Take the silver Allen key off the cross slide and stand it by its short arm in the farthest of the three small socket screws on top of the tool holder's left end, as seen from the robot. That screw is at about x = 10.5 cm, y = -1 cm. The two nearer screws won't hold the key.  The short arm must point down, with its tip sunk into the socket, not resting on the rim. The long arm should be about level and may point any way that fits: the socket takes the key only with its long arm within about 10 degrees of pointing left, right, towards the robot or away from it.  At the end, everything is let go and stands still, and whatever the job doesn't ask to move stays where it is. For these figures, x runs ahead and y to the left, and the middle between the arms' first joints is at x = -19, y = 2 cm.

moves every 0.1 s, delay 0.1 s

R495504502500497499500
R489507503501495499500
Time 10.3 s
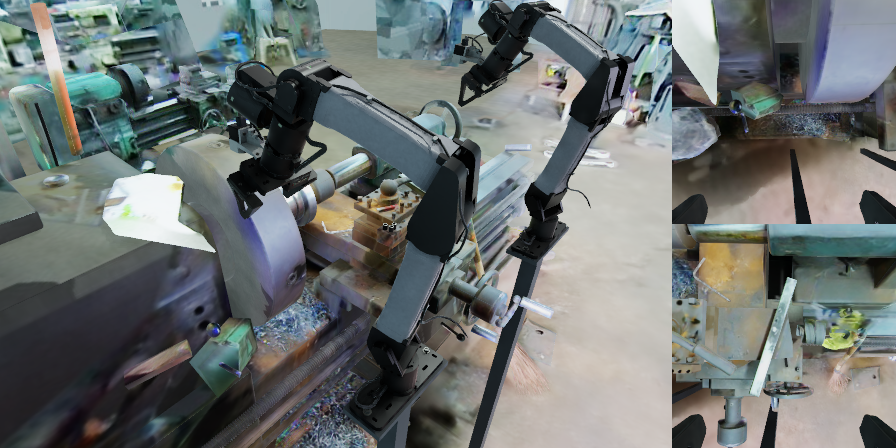C534 R588601548465587535569499573092 L467602418467589530569502572092

R479515507501490498492
R469521509502485497492
R462524512504482497489
R459524513505480498492
R461519513506481499500
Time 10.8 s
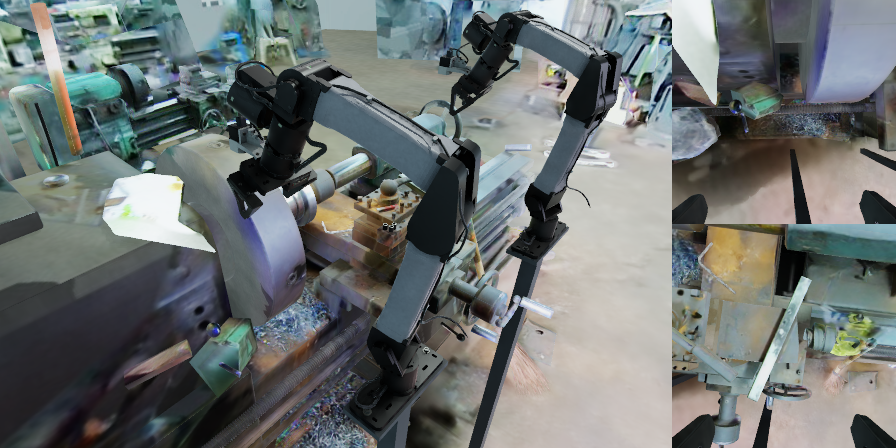C534 R579610549465590528557496582078 L467602418467589530569502572092

R461519513506481500492
R459520512506480500493
R460521510505480500500
R458523509504480500492
R458524508504479501492
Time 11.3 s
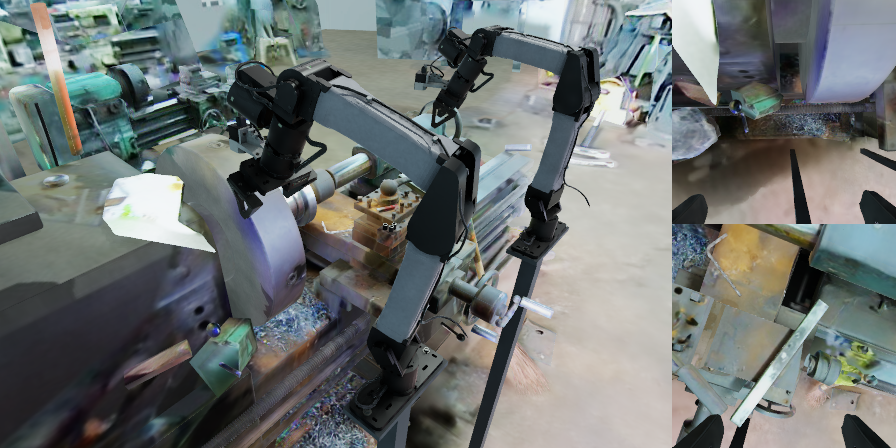C534 R567620554464590524538491592068 L467602418467589530569502572092

R459523507504480501500
R459524506504479501492
R458525506504479501492
R458524505504479501500
R457524505504479502492
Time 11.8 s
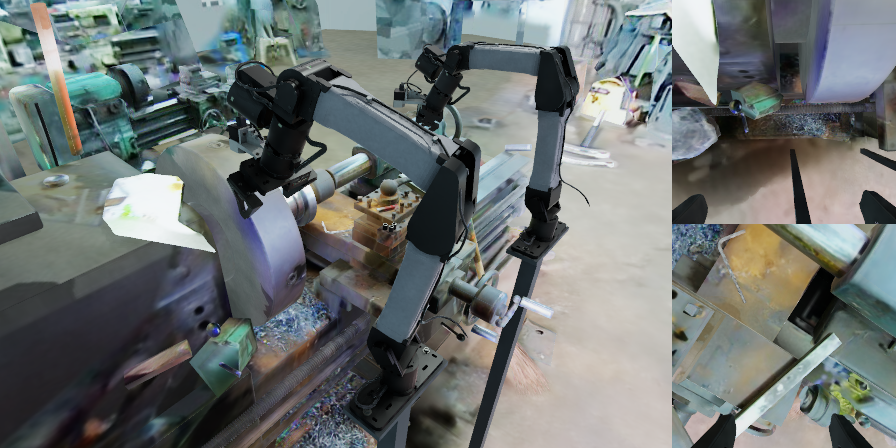C534 R555632557463591518516488598056 L467602418467589530569502572092

R456521505504479502492
R456517506505479503500
R455517506505479504492
R456519505505479504493
R456521504505479504500
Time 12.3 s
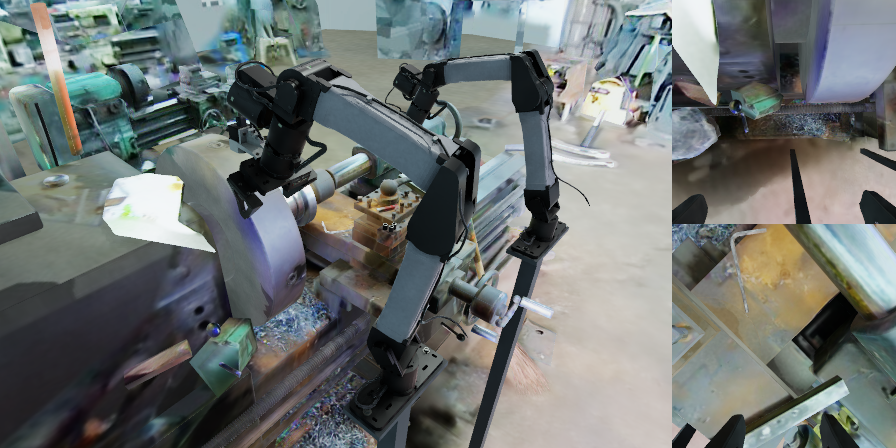C534 R542645559463592512493485599042 L467602418467589530569502572092

R456523503504479503500
R456523501504479503500
R456524501504480503500
R467515499503484504500
R469518497503485503500
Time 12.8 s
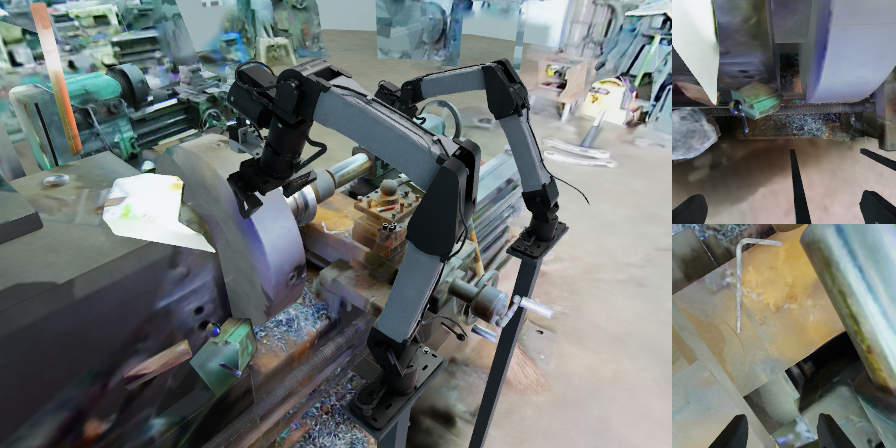C534 R530657560463593507472482594042 L467602418467589530569502572092

R469521496503484503500
R464528496503482503500
R471523495502485502500
R473524491501488502500
R472523488502490502500
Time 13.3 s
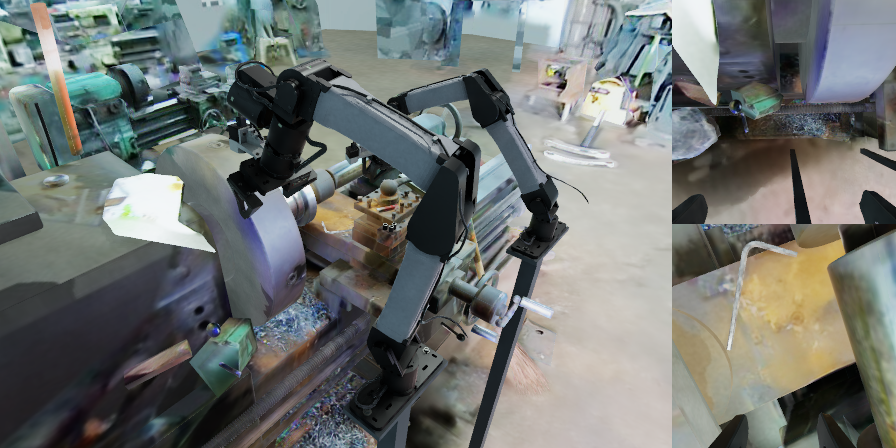C534 R523668559465593504458480589042 L467602418467589530569502572092

R468528486502490502500
R473523488502492501500
R477525488502494500500
R478526488502496500500
R478524490503497500500
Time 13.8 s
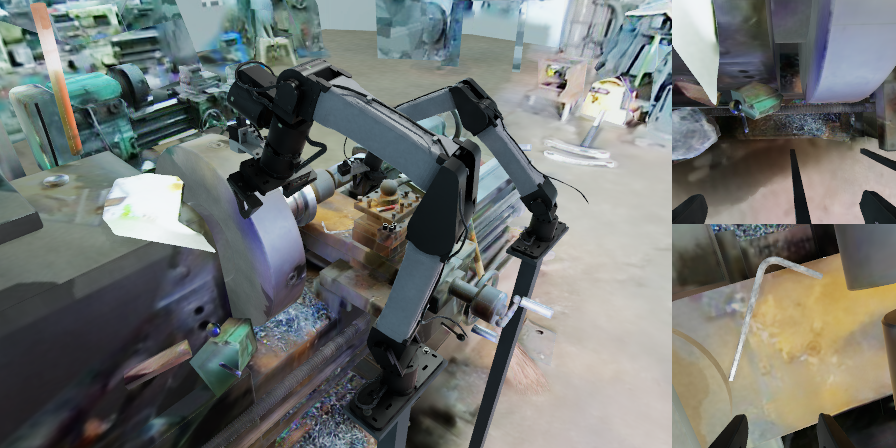C534 R516678554465594502451480585042 L467602418467589530569502572092

R479528488502498499500
R482527489
R483524492502501500500
R487516497
R489515498
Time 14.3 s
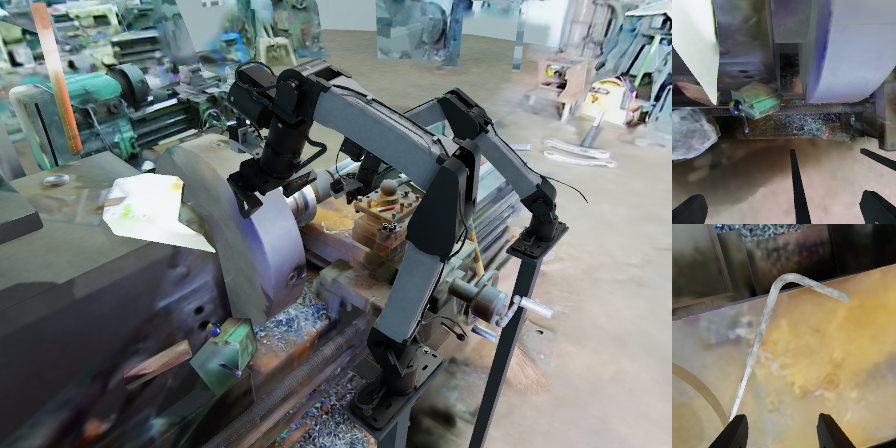C534 R512689549468595503448480583042 L467602418467589530569502572092

R489514499
R490516498
R491517496
R492514495
R493513496
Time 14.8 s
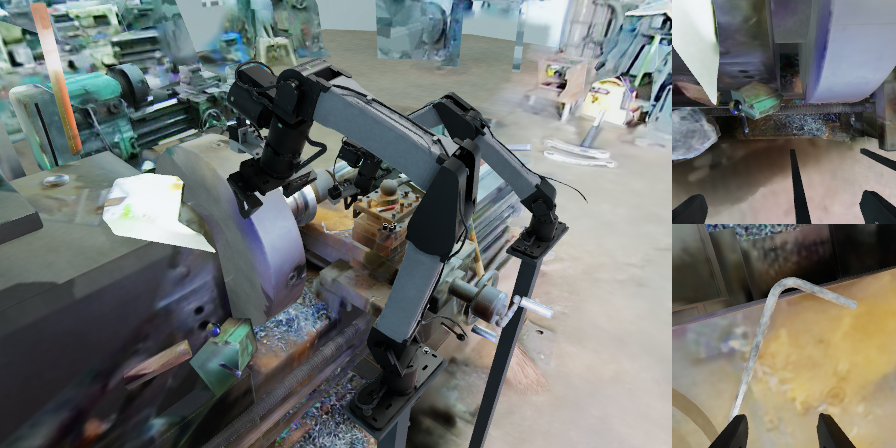C534 R510693549467594504448479583042 L467602418467589530569502572092

R494513497
R495516497500501499500
R496516497
R497513497
R495508497
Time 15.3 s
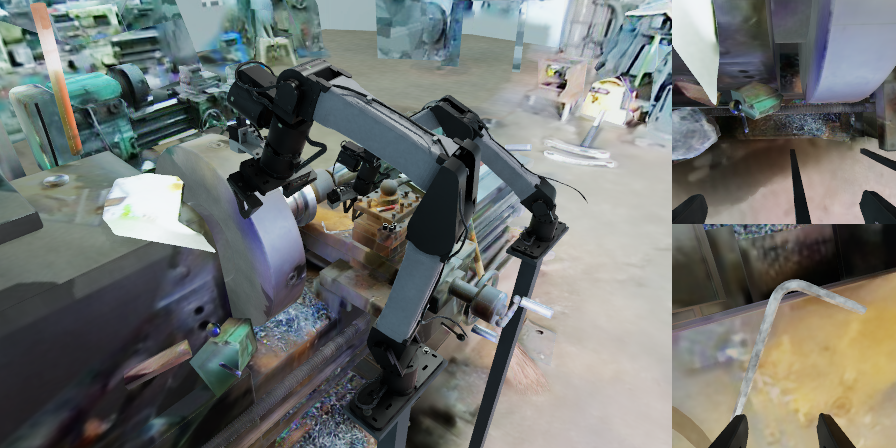C534 R510696549468595504448479583042 L467602418467589530569502572092

R494504498
R494503498
R494503498
R494504498
R494503498
R494503498
R494503498
R494503498
R494504498
R496503498
R498503499
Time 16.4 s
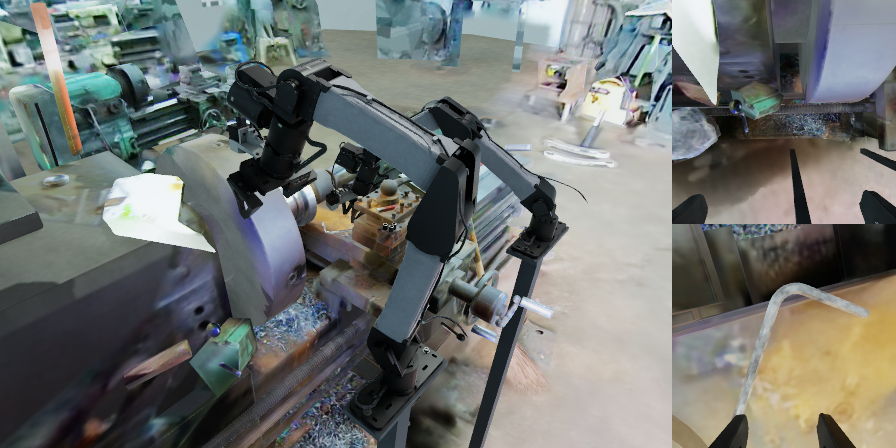C534 R509696548468595505448479583042 L467602418467589530569502572092

R499502500
R499502500
R499502500
R499502500
R499502500
R499502500
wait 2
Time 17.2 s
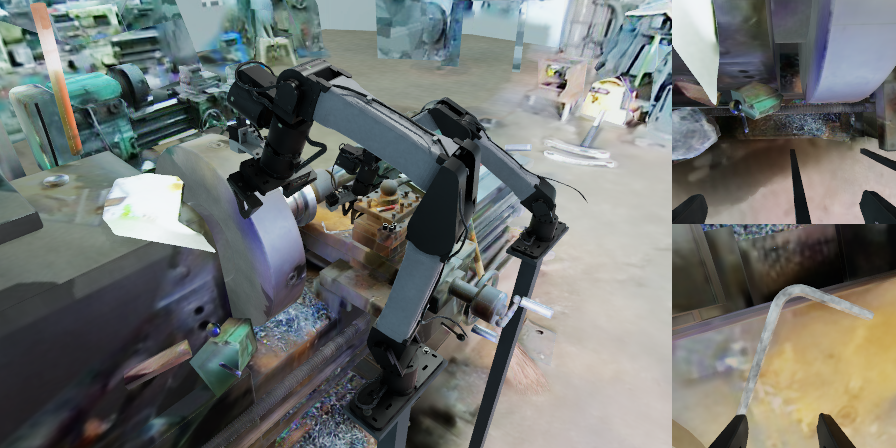C534 R509697548468595504449479583042 L467602418467589530569502572092

hold
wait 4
R499502498499499500510
R499505496499499499510
R499505496499499499506
R500507494
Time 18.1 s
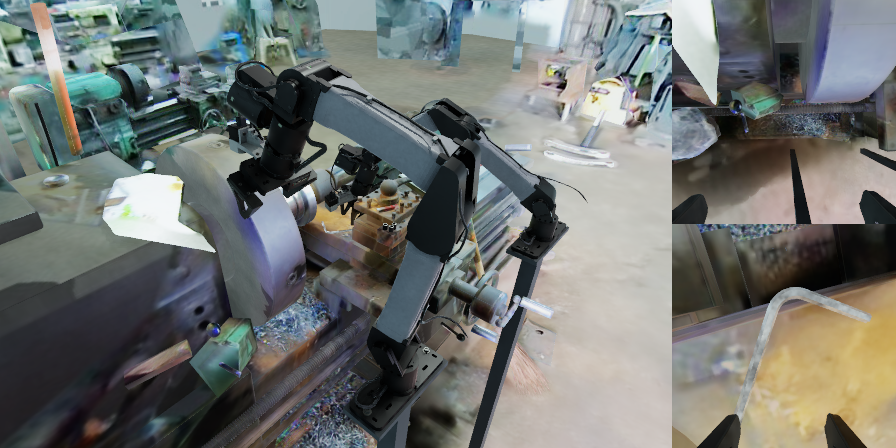C534 R508698548468595504449479583052 L467602418467589530569502572092

R500507493
R500506495499499499500
R501507495
R502508496499499498500
R502508497
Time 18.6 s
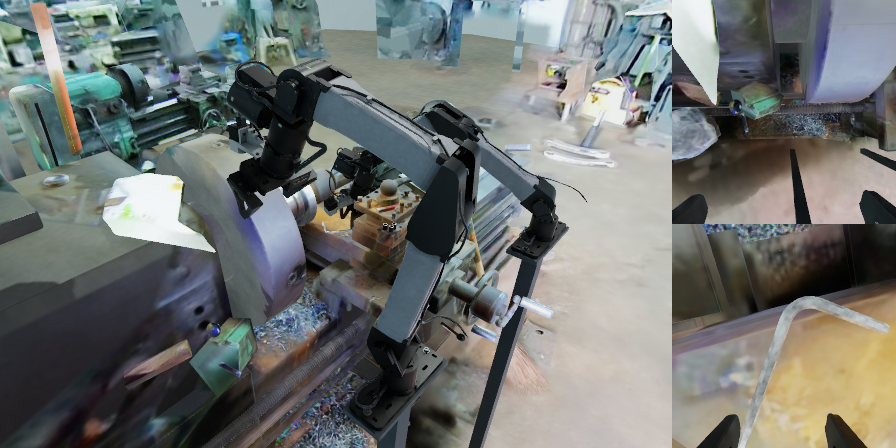C534 R508700546469595504448480583052 L467602418467589530569502572092

R503509497
R504508497499499498500
R504508498
R505509497498499498500
R505510497498499497500
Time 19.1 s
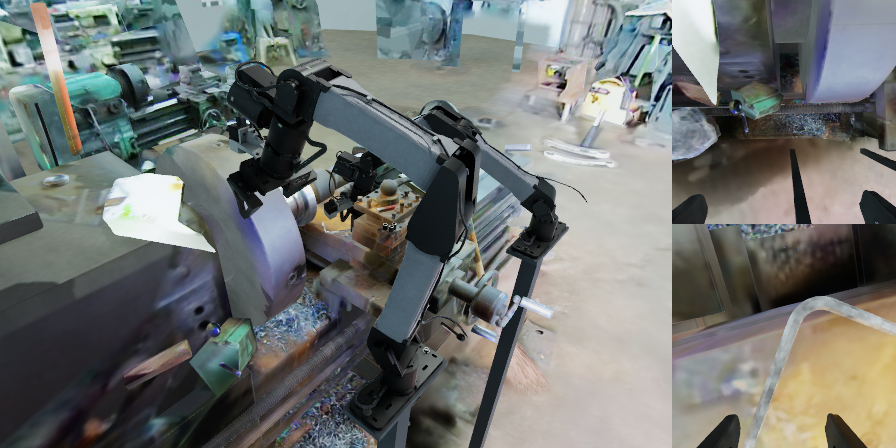C534 R508703546470595503447481583052 L467602418467589530569502572092

R505509497498499497500
R505508497
R508511495498499497500
R510513495498499496500
R511515494498499496500
R512518494497499495500
R513520493497499495500
R500500500500500500500
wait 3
R502503500500500499487
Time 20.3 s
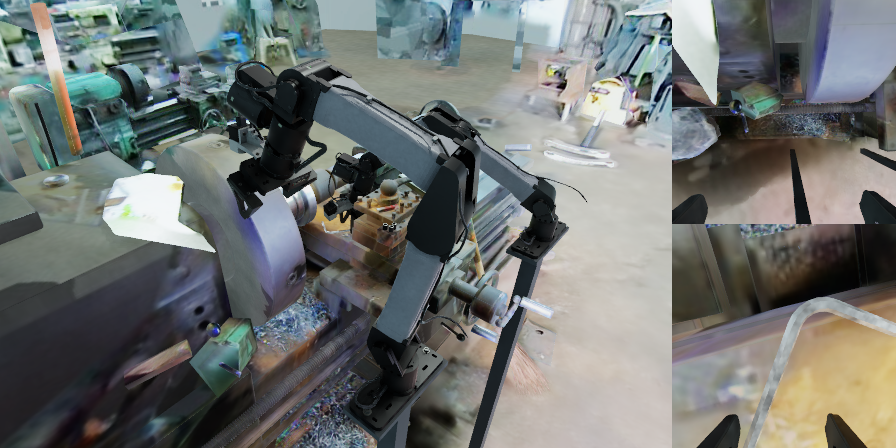C534 R508703546470595503447481583052 L467602418467589530569502572092

R504506501499501499487
R506509503499501498482
R507511505499501498489
R508510505499501498494
R509513504499501497491
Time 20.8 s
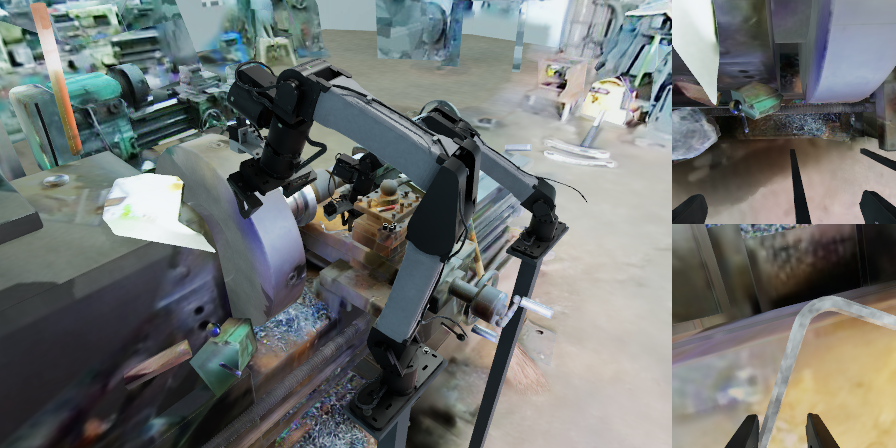C534 R508704546470595503447481583029 L467602418467589530569502572092

R511517504498501496491
R513519504498502496495
R516522505498502495495
R519525504498502494495
R519525505498502494500
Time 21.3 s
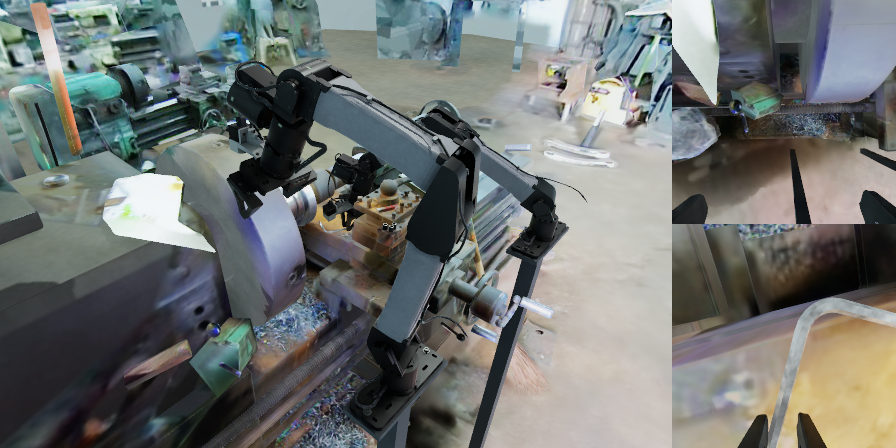C534 R507704546470595502447481583017 L467602418467589530569502572092

R519526505498502494500
R520527505498502494500
R519524506498502494483
R517520507498502495483
R518520505498502495491
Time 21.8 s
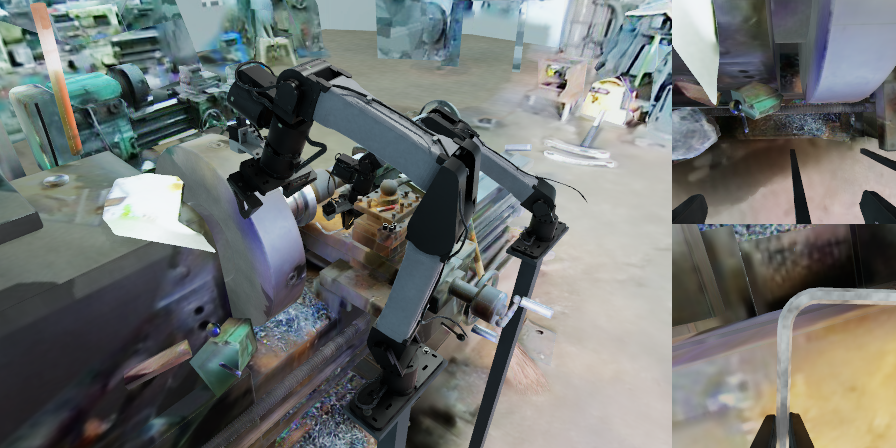C534 R507704547469595503448480583009 L467602418467589530569502572092

R519515507498502494492
R517512506499502495492
R515508506499502496492
R515508506499502496492
R515509506499502496492
R516509506499502496492
R515509506499502496492
R516509506499502496492
R515509506499502496492
R515509506499502496492
R516509506499502496492
R515508506499502496492
R515508506499502496492
R515509506499502496492
R515509506499502496492
R515509506499502496492
R515509506499502496492
R515508506499502496492
R517506507499501496492
R518503508499500496492
R523500513499498496492
R528497517499497496492
R535498523499494497492
R538497526501492497492
